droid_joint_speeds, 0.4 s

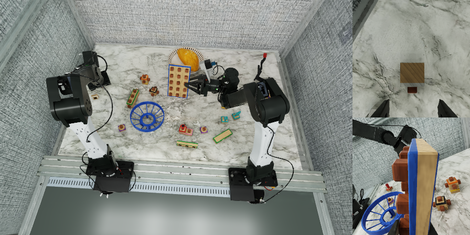R joints 19 118 53 68 -67 26, 366 -12 166, 6 100 1, 92 -5 -40, 27. L joints 15 106 67 -22 -7 -12, 419 434 59, 43 24 -87, 47 -88 -1, 53. Camera -173 11 865, 46 3 -89, 6 -100 0

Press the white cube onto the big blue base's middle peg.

[0.00, 0.00, 0.00, 0.00, 0.00, 0.00, 1.00, 0.02, 0.09, 0.02, 0.07, 0.01, 0.02, 0.43]
